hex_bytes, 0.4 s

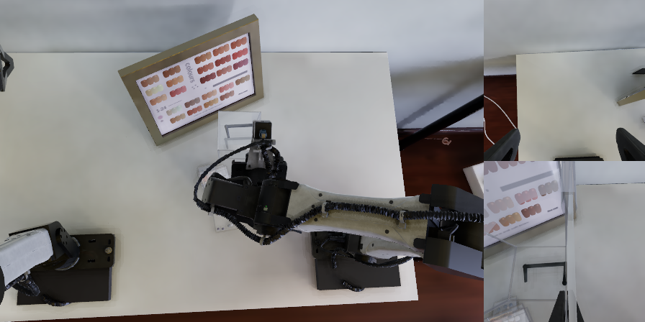R 83 762 187, 3 67 74, 100 -2 -1, 3. L -354 541 260, 1 88 48, 100 -1 0, 94. Camera 867, 7 97 21, 100 -7 0

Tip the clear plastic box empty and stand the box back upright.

91096D8786A65409E4FFF73589F8787E07A27E9000
